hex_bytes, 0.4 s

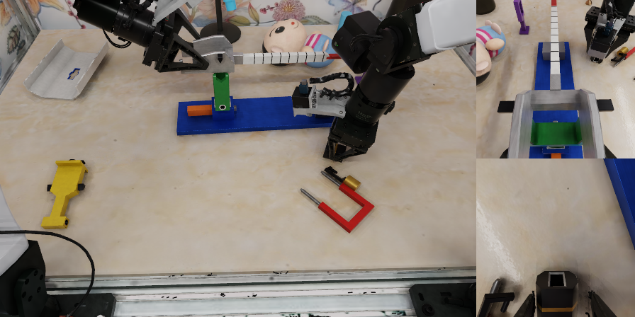R 183 455 402, -17 98 9, 38 -2 93, 46. L -68 324 502, 85 52 6, 6 0 -100, 56. Camera 481, 0 77 63, 100 1 0

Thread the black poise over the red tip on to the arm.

7FF7FF8047F88077F78427FE7FF8067F57FA80B8F5
